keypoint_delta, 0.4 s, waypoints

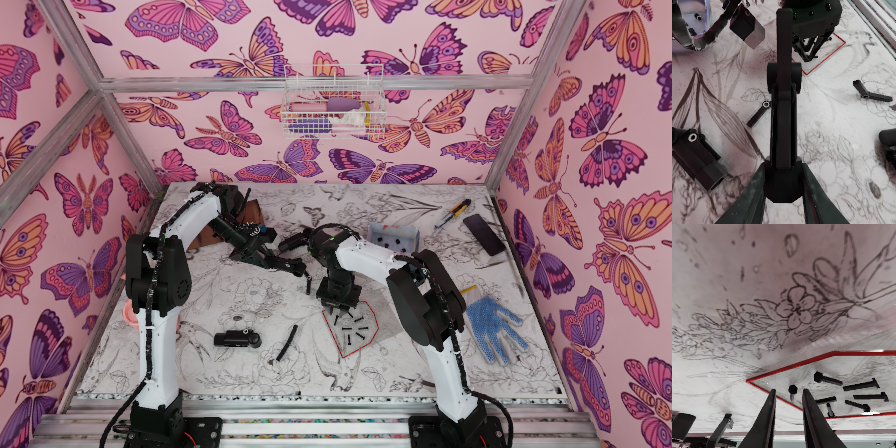R -3 860 391, -7 98 -19, 96 1 -29, 22. L -183 790 505, 65 72 -25, -34 -2 -94, 30. Camera 884, 0 78 62, 100 1 0

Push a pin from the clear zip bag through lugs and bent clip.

R501505500507501495499499497 L500500500510501528490499472
